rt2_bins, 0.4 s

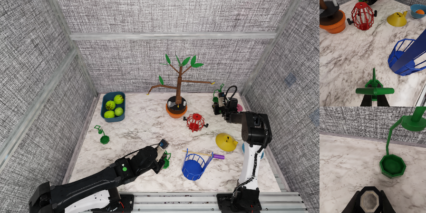R 596 -328 32, 84 18 -51, 21 -98 -1, 31. L 176 55 163, 54 -61 -59, -75 -67 0, 7. Camera -123 70 887, 64 0 -77, 0 -100 -1

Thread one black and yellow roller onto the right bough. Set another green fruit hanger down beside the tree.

0 120 127 159 173 122 127 255 163 117 133 132 133 174 255
